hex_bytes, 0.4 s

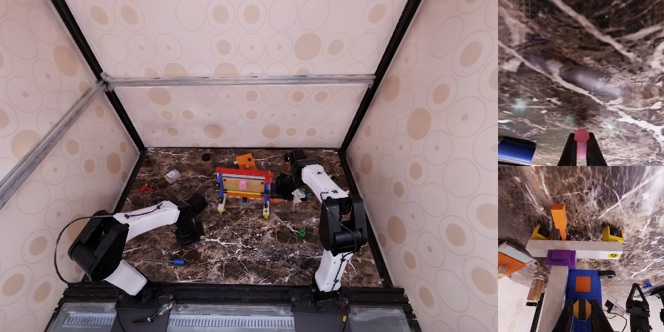R 94 763 482, -53 84 10, -13 4 -99, 14. L -228 858 315, 7 99 -12, 93 -2 38, 11. Camera 885, -1 77 64, 100 1 0

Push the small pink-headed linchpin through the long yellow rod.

800800800800800800DE27FE8067EA7FF7FC800FFF
